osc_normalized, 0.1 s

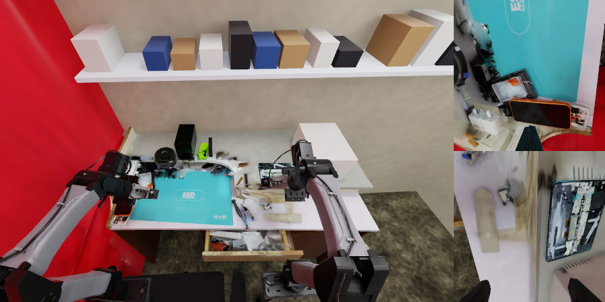R 280 -321 205, 35 -2 -94, 94 -4 35, 75. L 292 258 185, 38 -7 -92, -91 16 -39, 0. Camera -99 -68 844, 67 -3 -74, -4 -100 0

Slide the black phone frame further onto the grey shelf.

done
